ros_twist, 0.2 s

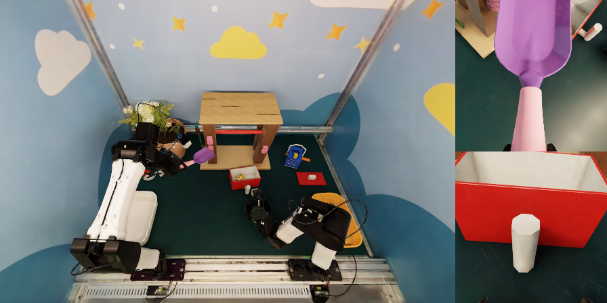R 286 -85 47, 90 17 -40, 21 -98 5, 63. L 307 216 295, 38 -46 -80, -69 -72 9, 22. Camera -105 57 884, 64 -2 -77, 0 -100 2

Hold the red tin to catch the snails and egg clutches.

right_twist: {linear: {x: 0.010, y: 0.025, z: -0.013}, angular: {x: 0.03, y: -0.03, z: 0.02}}
right_gripper: {position: 0.063}
left_twist: {linear: {x: 0.003, y: 0.009, z: 0.004}, angular: {x: 0.04, y: -0.05, z: -0.04}}
left_gripper: {position: 0.004}
